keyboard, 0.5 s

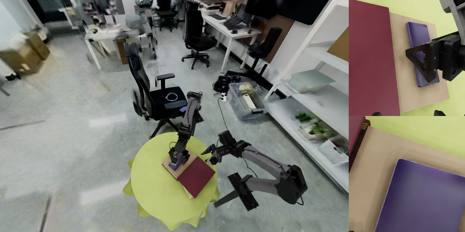R 23 926 362, -19 87 -45, -91 2 42, 91. L 192 829 347, -79 61 -7, -49 -55 67, 47. Camera 985, 0 77 64, 100 0 0

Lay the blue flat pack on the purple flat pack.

R> a6 r53 w83 i1 e9 l2
